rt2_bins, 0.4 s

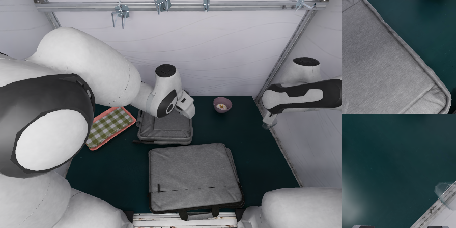R 403 -416 237, 5 -12 -99, 73 -68 12, 39. L 452 25 222, 24 -16 -96, -65 -76 -4, 40. Camera -60 59 792, 65 -1 -76, -1 -100 0

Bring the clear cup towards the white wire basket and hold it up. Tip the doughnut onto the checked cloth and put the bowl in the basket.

0 139 110 115 124 129 157 128 148 87 114 126 118 103 128
